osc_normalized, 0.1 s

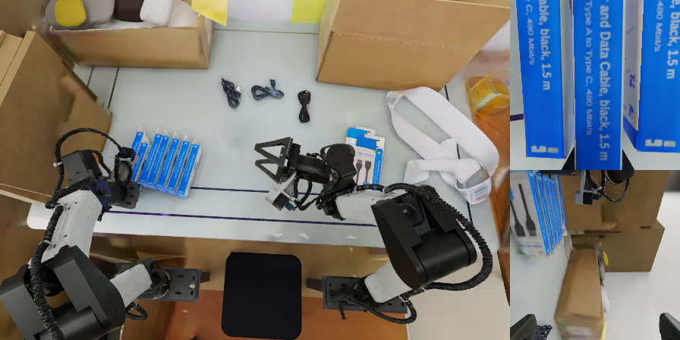R 304 20 169, 21 98 -2, 2 1 100, 93. L 238 372 43, 33 0 -94, -17 -98 -6, 22. Camera 45 20 817, 33 1 -94, 5 -100 0

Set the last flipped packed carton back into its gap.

[0.000, 0.000, 0.000, 0.000, 0.000, 0.000, -0.99, 0.000, 0.000, 0.000, 0.000, 0.000, 0.000, 0.57]
